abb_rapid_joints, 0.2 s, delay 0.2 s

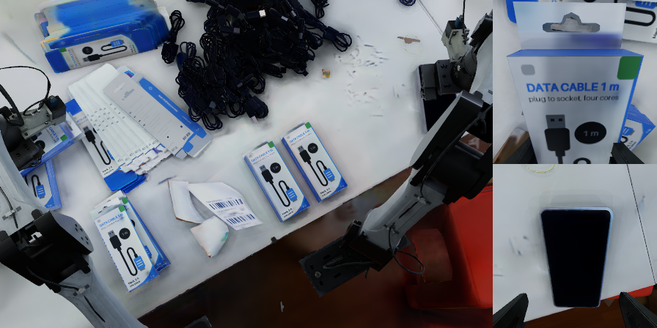R joints -60 114 86 -64 0 -34, 183 -526 65, -1 2 -100, -44 -90 -2, 92. L joints 4 147 146 -91 0 85, 478 248 86, -3 0 -100, -99 -16 3, 61. Camera 75 -6 1078, 17 -10 -98, -49 -87 0
T_ROB_R: MoveAbsJ [-60.1,113.8,86.3,-63.9,-0.3,-34.3], vmax, fine, tool0;
T_ROB_R: g_MoveTo 92.2;
T_ROB_L: MoveAbsJ [4.3,146.6,146.4,-91.1,-0.1,85.5], vmax, fine, tool0;
T_ROB_L: g_MoveTo 61.2;

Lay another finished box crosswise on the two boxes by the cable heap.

T_ROB_L: MoveAbsJ [4.3,145.7,145.5,-90.5,-0.1,85.5], vmax, fine, tool0;
T_ROB_L: g_MoveTo 58.7;
